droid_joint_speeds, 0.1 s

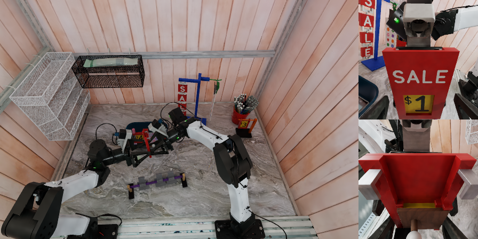R joints 31 117 91 -36 -75 -42, 294 64 205, -39 89 -23, 89 31 -32, 61. L joints -15 79 27 49 57 -17, 290 84 219, 32 -95 -4, -88 -31 35, 86. Camera -114 -51 893, 64 -2 -77, -3 -100 0

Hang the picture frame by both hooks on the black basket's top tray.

[0.02, -0.02, -0.02, 0.02, -0.01, 0.04, 0.40, 0.00, -0.01, 0.01, -0.03, 0.00, -0.02, 0.05]
